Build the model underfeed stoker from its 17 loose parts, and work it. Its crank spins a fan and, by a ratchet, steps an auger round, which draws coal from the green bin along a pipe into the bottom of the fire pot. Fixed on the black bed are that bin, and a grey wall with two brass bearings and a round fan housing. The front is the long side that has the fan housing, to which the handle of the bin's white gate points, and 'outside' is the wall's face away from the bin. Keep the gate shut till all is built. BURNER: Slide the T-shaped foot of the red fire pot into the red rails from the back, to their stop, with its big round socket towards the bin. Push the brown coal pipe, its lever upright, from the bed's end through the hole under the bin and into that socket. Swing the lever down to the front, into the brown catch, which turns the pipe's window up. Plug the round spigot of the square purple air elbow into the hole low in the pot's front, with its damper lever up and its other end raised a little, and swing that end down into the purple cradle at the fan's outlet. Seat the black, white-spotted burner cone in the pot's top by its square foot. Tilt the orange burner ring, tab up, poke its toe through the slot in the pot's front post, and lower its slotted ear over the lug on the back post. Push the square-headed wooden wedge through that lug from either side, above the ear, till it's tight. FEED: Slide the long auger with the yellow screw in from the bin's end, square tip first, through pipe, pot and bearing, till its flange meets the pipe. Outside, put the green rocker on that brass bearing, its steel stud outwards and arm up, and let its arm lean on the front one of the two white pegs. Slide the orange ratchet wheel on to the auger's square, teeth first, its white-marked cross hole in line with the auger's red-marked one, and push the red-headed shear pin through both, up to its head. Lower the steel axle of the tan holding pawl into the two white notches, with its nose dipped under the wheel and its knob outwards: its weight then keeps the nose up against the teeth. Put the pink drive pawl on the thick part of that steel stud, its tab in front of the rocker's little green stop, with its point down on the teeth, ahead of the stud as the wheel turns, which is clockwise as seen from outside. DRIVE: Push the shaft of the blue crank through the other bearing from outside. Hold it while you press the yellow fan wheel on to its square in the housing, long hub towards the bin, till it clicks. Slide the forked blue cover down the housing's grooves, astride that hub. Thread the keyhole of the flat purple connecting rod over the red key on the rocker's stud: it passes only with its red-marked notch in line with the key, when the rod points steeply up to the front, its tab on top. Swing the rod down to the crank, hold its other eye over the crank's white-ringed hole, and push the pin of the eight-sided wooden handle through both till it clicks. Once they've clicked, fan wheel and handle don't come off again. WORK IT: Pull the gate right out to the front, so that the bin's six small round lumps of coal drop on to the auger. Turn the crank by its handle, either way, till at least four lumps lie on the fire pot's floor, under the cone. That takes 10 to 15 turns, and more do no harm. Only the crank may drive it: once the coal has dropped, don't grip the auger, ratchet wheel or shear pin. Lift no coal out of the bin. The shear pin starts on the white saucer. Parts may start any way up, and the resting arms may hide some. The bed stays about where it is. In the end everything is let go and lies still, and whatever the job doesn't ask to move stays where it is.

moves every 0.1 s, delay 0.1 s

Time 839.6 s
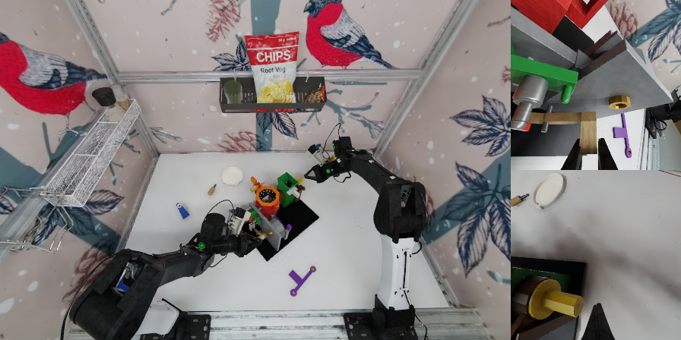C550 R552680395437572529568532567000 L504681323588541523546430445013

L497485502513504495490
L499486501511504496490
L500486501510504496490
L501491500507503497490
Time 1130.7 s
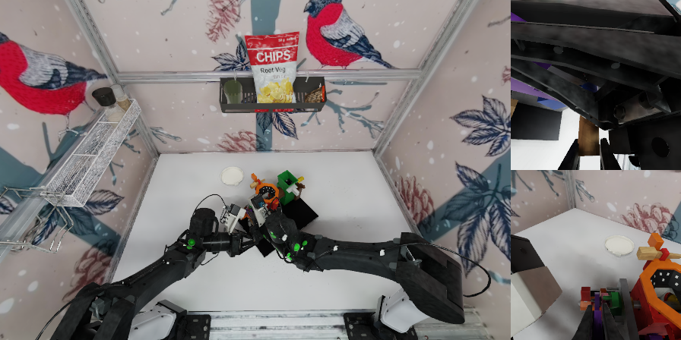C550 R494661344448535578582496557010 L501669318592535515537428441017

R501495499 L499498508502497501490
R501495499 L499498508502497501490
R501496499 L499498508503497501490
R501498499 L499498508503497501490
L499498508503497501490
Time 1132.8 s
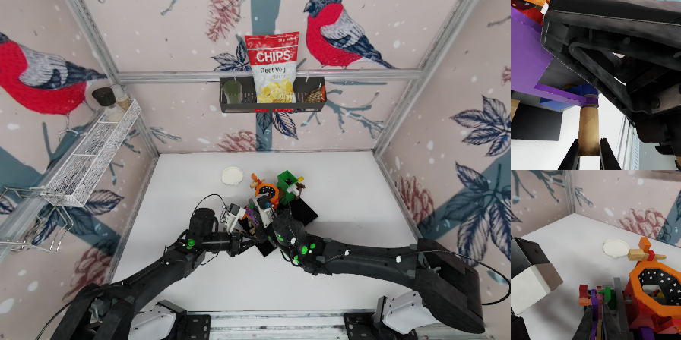C550 R498657341448532579583497556010 L500669319592535517538429441017

R504501489 L493500499
R503501490 L493501498
R502501490 L494501496
R503501490 L493501495
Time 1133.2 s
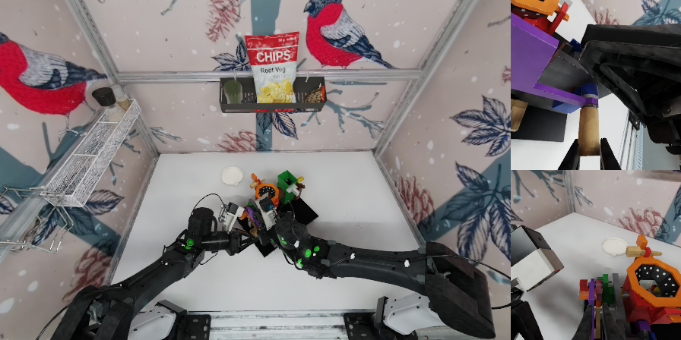C550 R499656340448532579583497556010 L499669320591536520540430441017

R502502491 L494501494
R501502493 L494501494
R499503495 L496501493
R499504496 L496501493
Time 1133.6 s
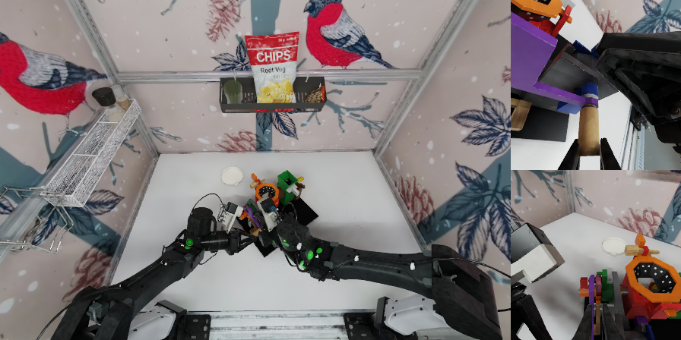C550 R500655338448532579583497555010 L499669320591536520541430441017

R498504496 L496501493
R498504495 L496501493
R498504495 L496501493
R498504495 L496501493
R498504496 L496501493
R499504496 L497501493
R499503496 L498501493
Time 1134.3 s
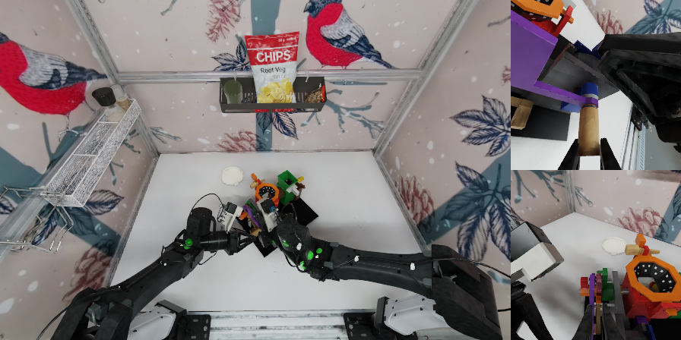C550 R500655338448533579583497556010 L498669321591537521542431441017

R499503497 L498501493
R499503497 L498501493
R499502497 L498501493
R499502497 L498501493
R499502497 L498501493
R499502497 L498501493
R499502497 L498501493
R499502498 L498501493
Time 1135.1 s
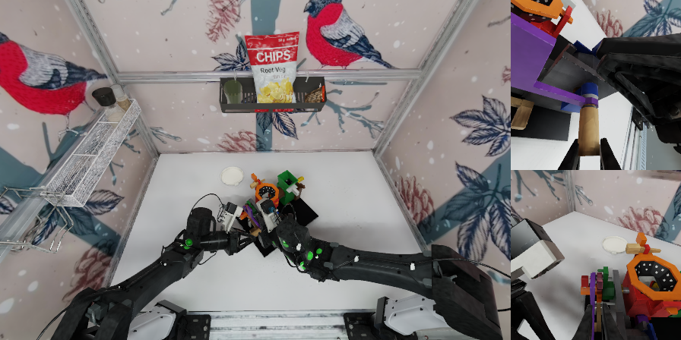C550 R500656338448533579583497556010 L498669321591537521542431440017

L498501493
L498501493
L498501493
R500489502500498502500 L499497495499501499490
R500476506501497503500 L500494498500501498490
R511468511501496503500 L501494499
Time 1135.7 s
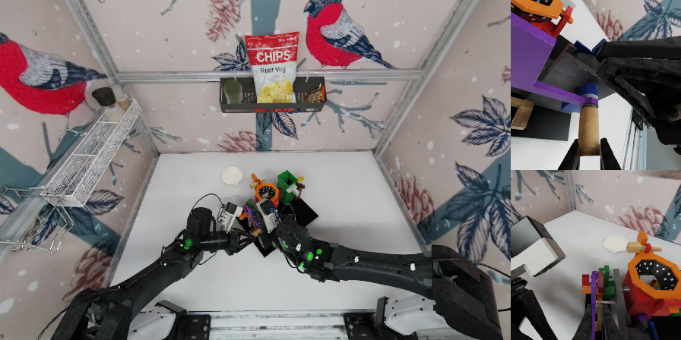C550 R500656337448534578583497556010 L498669321591537521542432440017

R520462516501496504500 L502494500499502498490
R518468514502497503500 L502494500499502498490
R521482512501497501507 L502494501499502498490
R523496512500496498507 L502494501499502498490
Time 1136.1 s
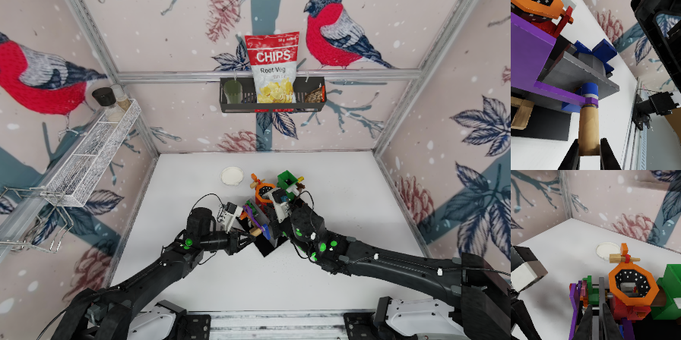C550 R508647342447531579583500556012 L498669321590537521542431440017

R531505514498497497505 L502494502499503498490
R538505518500499498500 L502494502499503498490
R536502517501498499500 L502494501499503498490
R532497517502498501500 L503495500499502498490
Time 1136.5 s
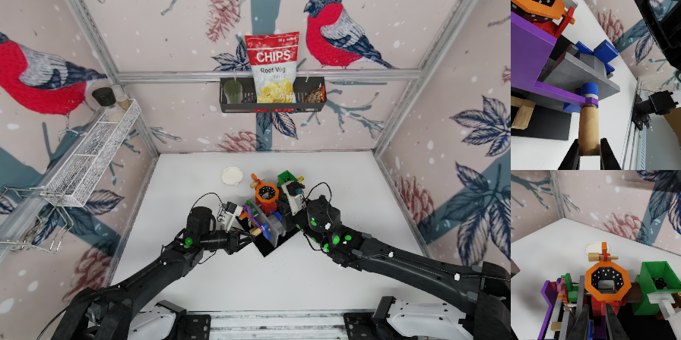C550 R521648348450533580585500553016 L498669321590537521542431441017

R531497517503498501508 L503497500
R531499516504498501508 L502499500
R530501516504498501500 L501501499499501499490
R527508515504497501500
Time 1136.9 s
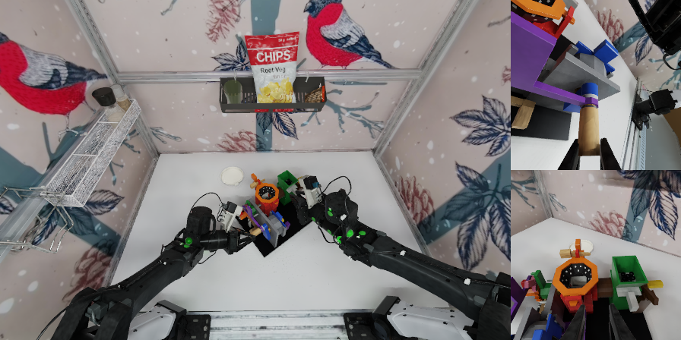C550 R532649353453533582587500550023 L498669321590537521542431441017

R523513515504496502500
R520519515504495501500
R513526513505493501507
R507531511506491501507
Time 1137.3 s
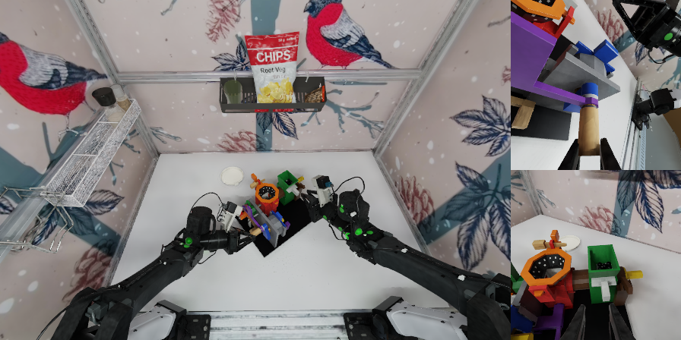C550 R543656358455533583588500548024 L498669321590537521542431441017

R502527507507491502500
R496519509508491502500
R491509511509491503500
R490504512509492503500
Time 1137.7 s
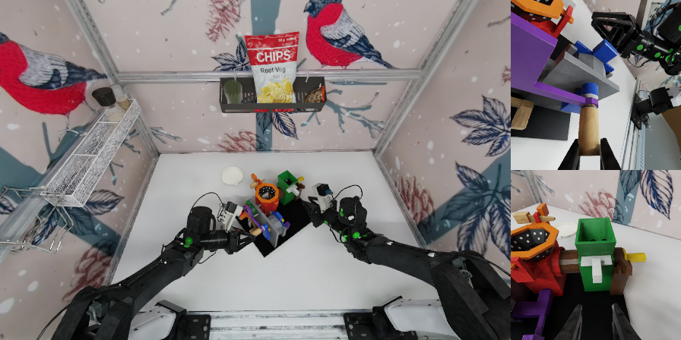C550 R545669360451534580585501552029 L498669321591537520541431441017

R491497512509494502500
R491490512509496502500
R492486512508497502500
R491486513507498502500
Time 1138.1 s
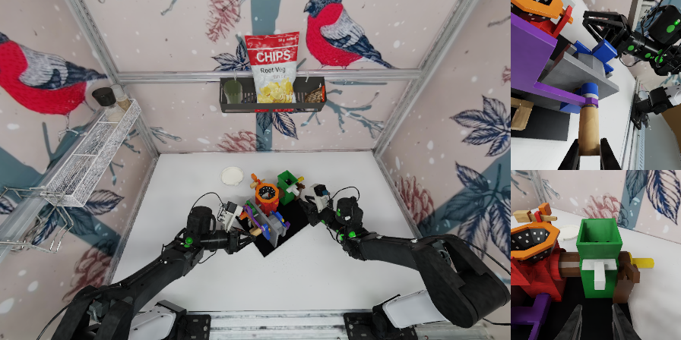C550 R543670362448529580584500555029 L498669321591537520541430441017

R493486513506498502500
R494488511506498501500
R495491508505498501500
R497495505503499500500
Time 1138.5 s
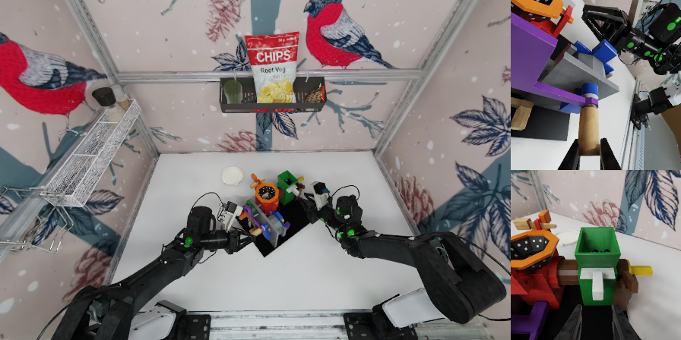C550 R542669364447527581584499555029 L498669321591537520541430441017

R499497503
R501499501502500499500
R501500500
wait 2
R500498501
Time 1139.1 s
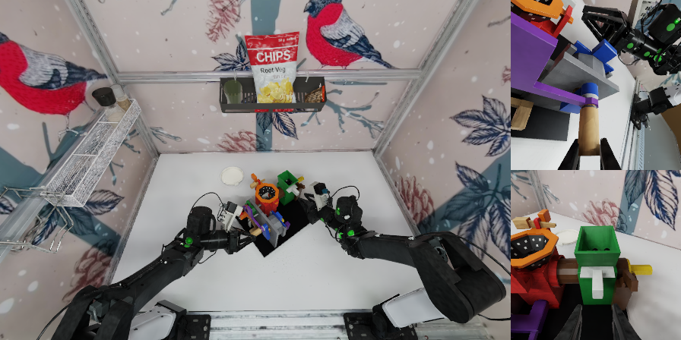C550 R542669363448527581584499555029 L498669321591537520541430441017

R500497501
R500498501
R500498501
R500498501
R500497501
R500498501
R500498501
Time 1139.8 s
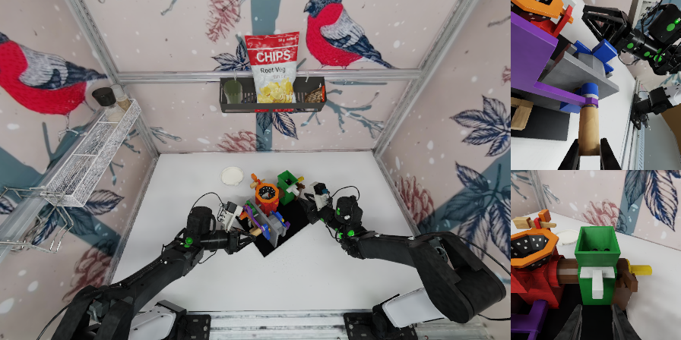C550 R542669364448527581584499555029 L498669321591537520541430441017

hold
hold
hold
hold
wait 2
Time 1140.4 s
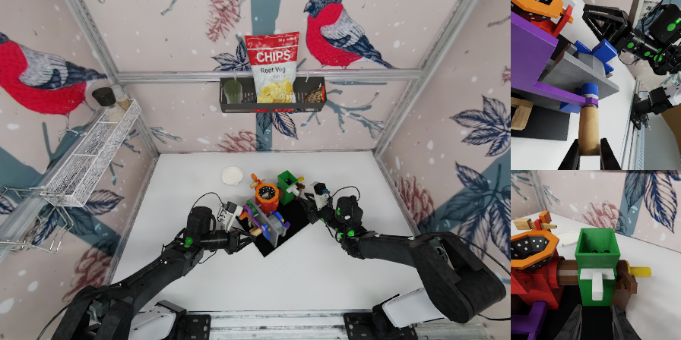C550 R542668364448526581584498555029 L498669321591537520541430441017

hold
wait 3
R498503503498500500500
R496504506
R492506510
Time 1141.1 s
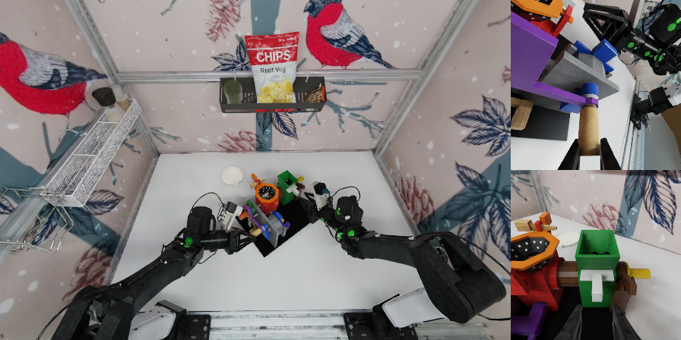C550 R542668364447526581584498555029 L498669321591537520541430441017

R490505514
R489499516
R490494514
R491493513
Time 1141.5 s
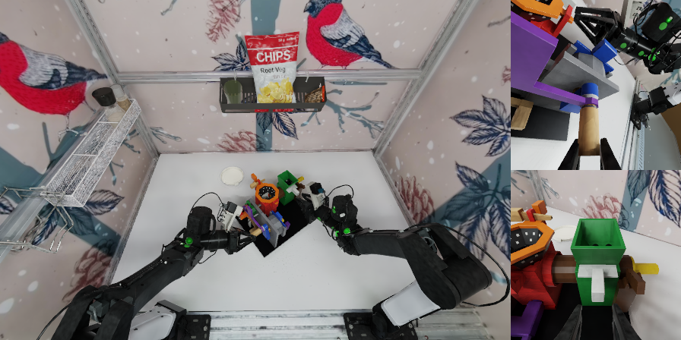C550 R541673366447529580583498555029 L498669321591537520541430441017

R492493513
R491495513
R491495512501501501500
R492494511
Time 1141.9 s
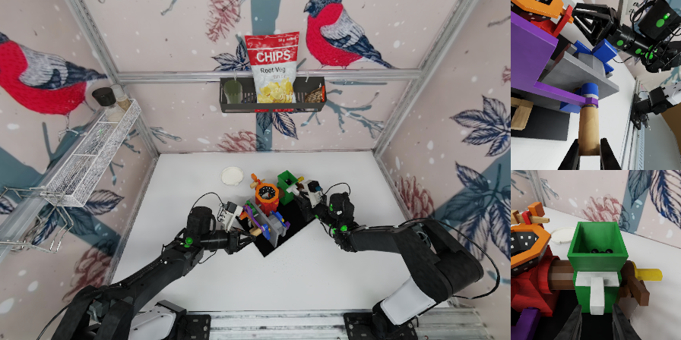C550 R539673368447529580583498556029 L498669321591537520541430441017

R493494510
R495495508
R496497506
R496496505
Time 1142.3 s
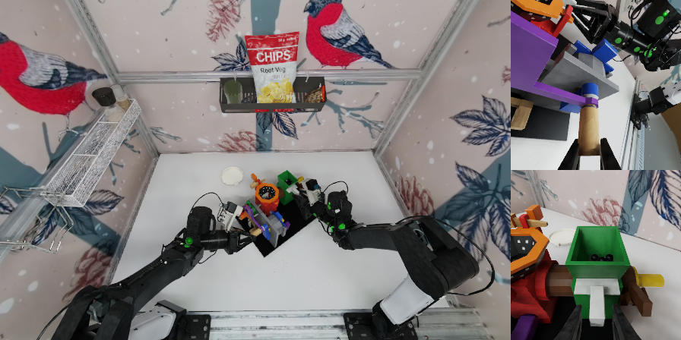C550 R538673370447528580583498555029 L498669321591537520541430441017

R496496505
R496496505
R496496505
R496496505
R496496505
R496496504
R498498502
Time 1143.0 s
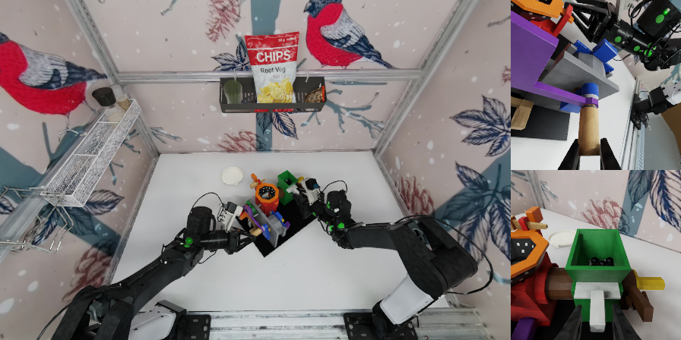C550 R537672371447527581583497555029 L498669321591537519541430441017

hold
hold
hold
hold
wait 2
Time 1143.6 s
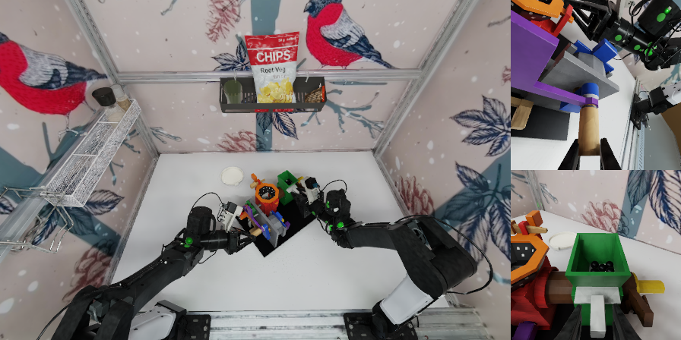C550 R537671371448527581584498555029 L498669321591537519541430441017

hold
hold
hold
hold
hold
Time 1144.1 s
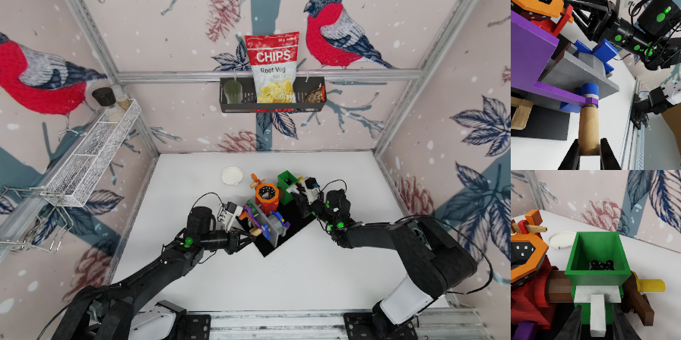C550 R537672371448527581584498555029 L498669321591537519541430441017

hold
R500500500500500500495
R500500500500500500495
R500500500500500500492
R500500500500500500492
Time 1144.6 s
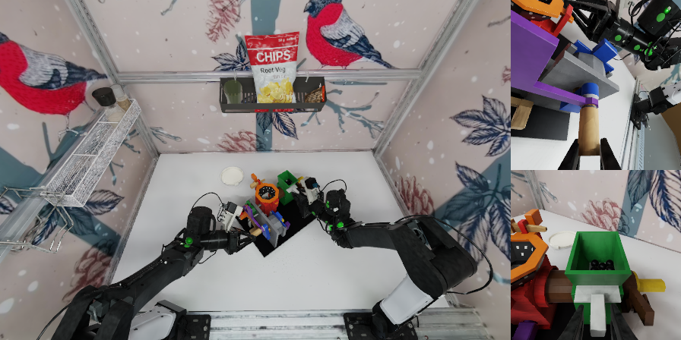C550 R537672371448527581584498555024 L498669321591537519541430441017

R500500500500500500492
R500500500500500500492
R500500500500500500492
R500500500500500500493
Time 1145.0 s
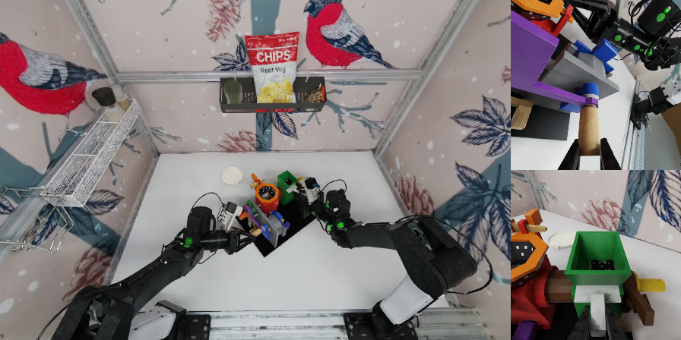C550 R537672371448528581584498555013 L498669321591537519541430441017

R500500500500499500495
R500500500500499500495
R500500500500499500495
R500500500500500500506
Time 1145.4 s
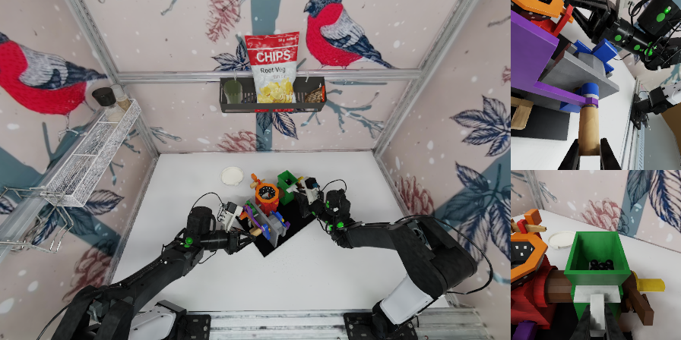C550 R537672371448528581584498555012 L498669321591537519541430441017

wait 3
R501500498
R503500496
R506500492
R509500488
R511500485
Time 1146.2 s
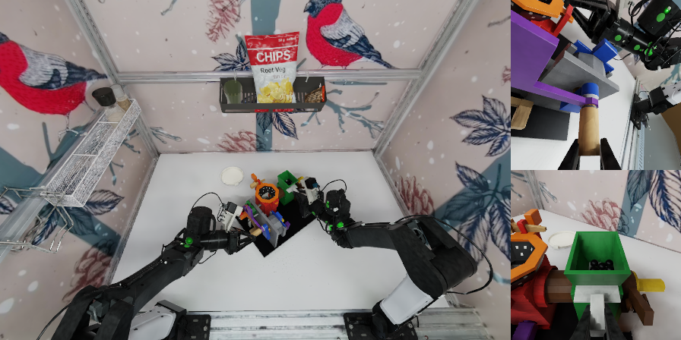C550 R537672371448527581584498555012 L498669321591537519541430441017

R513501482
R513501481
R513501481
R510500484
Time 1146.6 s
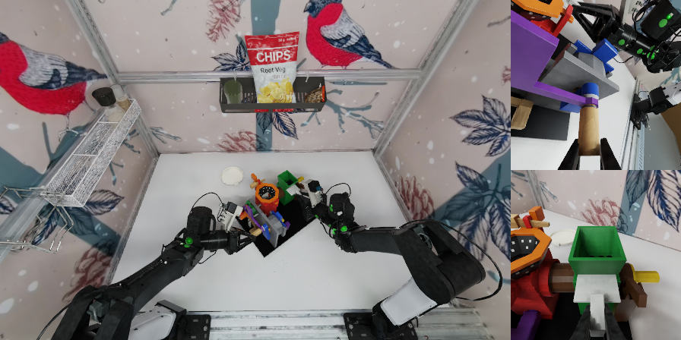C550 R540672368448527581584498554012 L498669321591537519541430441017

R508500486
R508500487
R509500486
R508500486
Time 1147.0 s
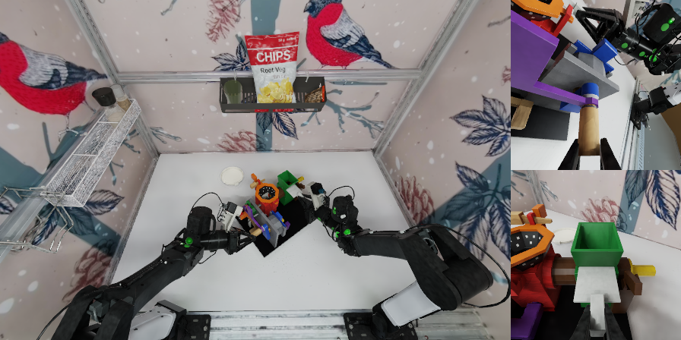C550 R541672365448527581584498554012 L498669321591537519541430441017

R508500487
R507500487
R507501488
R507501488
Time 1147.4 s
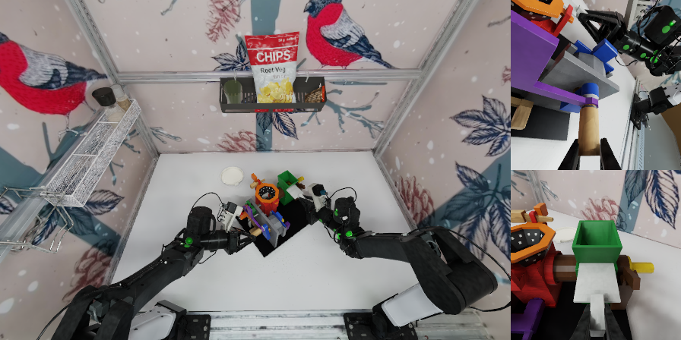C550 R542672364448528581584498554012 L498669321591537519541430441017

R506500489
R506500490
R506500490
R506500490
R506500490
R506501490
R506500490
R506501490
R506500490
R506500490
R506500490
R507500489
R507500488
R508500488
R509500488
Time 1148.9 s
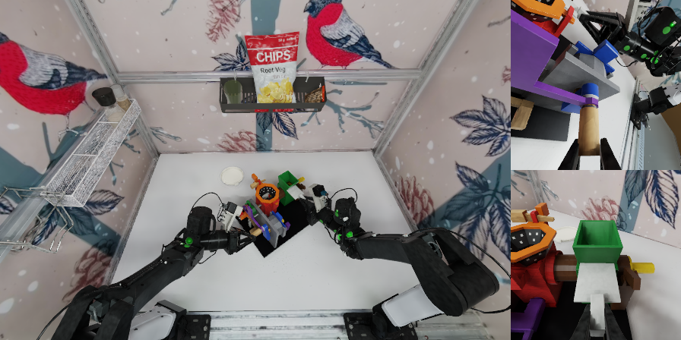C550 R543672363448528581584498554012 L498669321591537519541430441017

R508500489
R507500490
R507500490
R507500490
R507500490
R507500490
R507500490
R507500490
R507500490
R507500490
R507500490
R507500490
R507500490
R508500489
R509500488
R510500487
